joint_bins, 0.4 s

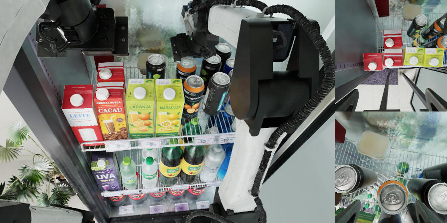R joints 1 107 87 -36 -5 -7, 481 -135 195, 54 10 -83, 17 -98 0, 79. L joints -17 76 99 -83 -7 -14, 274 101 370, 50 -1 -87, -2 -100 1, 94. Camera -97 17 654, 61 -11 -79, -10 -99 6

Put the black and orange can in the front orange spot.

126 129 129 127 127 127 217 128 128 128 128 128 128 255
